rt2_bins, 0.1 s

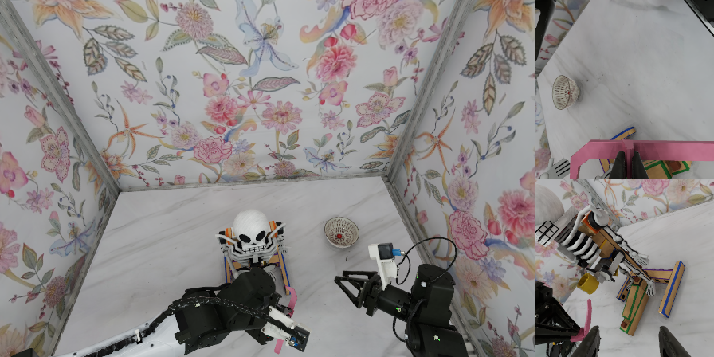R 218 -208 229, 62 75 -23, 50 -60 -62, 46. L 164 -67 195, 22 -65 -72, -73 38 -57, 7. Camera -60 -28 866, 70 -3 -72, -6 -100 -2

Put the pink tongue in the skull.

0 124 133 126 133 133 135 129 128 128 128 129 129 128 255
